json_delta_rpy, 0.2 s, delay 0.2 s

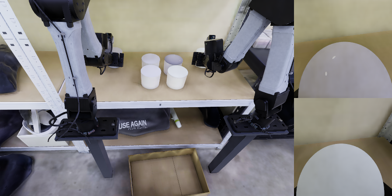R 408 -226 523, 90 -17 -40, -18 -98 2, 93. L 410 263 516, 84 -15 -53, -17 -98 0, 94. Camera -314 133 970, 69 -6 -72, -5 -100 3

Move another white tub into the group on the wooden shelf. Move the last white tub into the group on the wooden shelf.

{"right": {"rotation": {"roll": 0.0, "pitch": 0.1, "yaw": -0.3}, "grip": 1.00}, "left": {"position": {"x": 0.1, "y": -0.5, "z": 0.3}, "rotation": {"roll": 0.0, "pitch": -0.1, "yaw": 0.1}, "grip": 1.00}}
